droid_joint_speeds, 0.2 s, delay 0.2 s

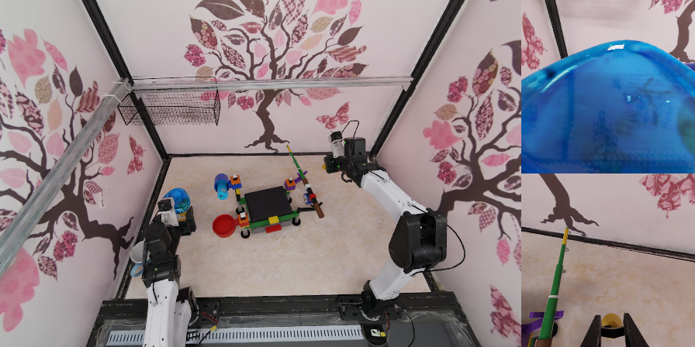R joints 8 99 81 -20 -5 -4, 495 -231 228, 79 18 -59, 22 -98 0, 23. L joints 14 35 20 0 12 1, 285 342 203, 97 4 -25, 4 -100 3, 75. Camera -125 60 888, 64 -1 -77, -3 -100 -1

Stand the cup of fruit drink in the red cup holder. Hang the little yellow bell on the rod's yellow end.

[0.15, 0.24, 0.37, -0.10, 0.07, 0.06, 0.80, -0.15, -0.32, 0.06, -0.35, 0.18, 0.04, 0.25]
